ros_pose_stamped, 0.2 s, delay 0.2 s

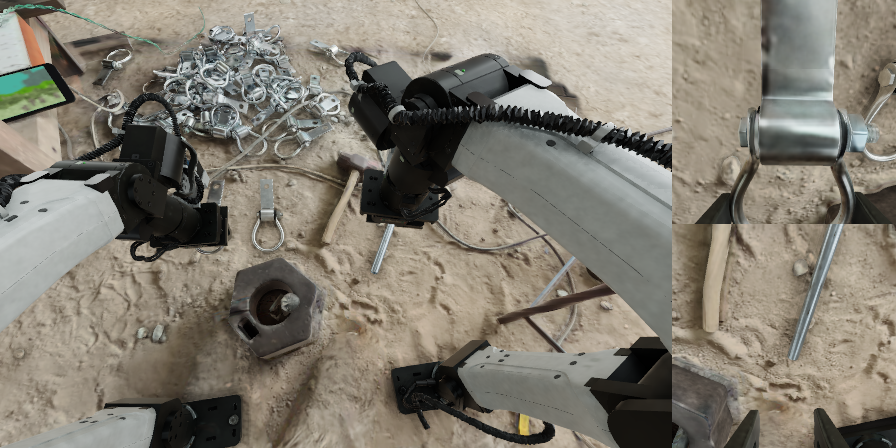R 254 -135 184, 12 -4 -99, -26 -97 1, 32. L 301 176 92, 24 -9 -97, -5 -100 8, 67. Camera 57 0 570, 45 -12 -89, -14 -99 6
right_pose: {position: {x: 0.2537, y: -0.1352, z: 0.1842}, orientation: {x: 0.990, y: -0.129, z: 0.060, w: 0.014}}
right_gripper: {position: 0.0316}
left_pose: {position: {x: 0.3014, y: 0.1764, z: 0.0920}, orientation: {x: 0.992, y: -0.021, z: 0.120, w: 0.042}}
left_gripper: {position: 0.0672}

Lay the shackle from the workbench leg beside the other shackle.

right_pose: {position: {x: 0.2537, y: -0.1352, z: 0.1843}, orientation: {x: 0.990, y: -0.129, z: 0.060, w: 0.014}}
right_gripper: {position: 0.0318}
left_pose: {position: {x: 0.3146, y: 0.1700, z: 0.0620}, orientation: {x: 0.989, y: 0.027, z: 0.140, w: 0.032}}
left_gripper: {position: 0.0522}
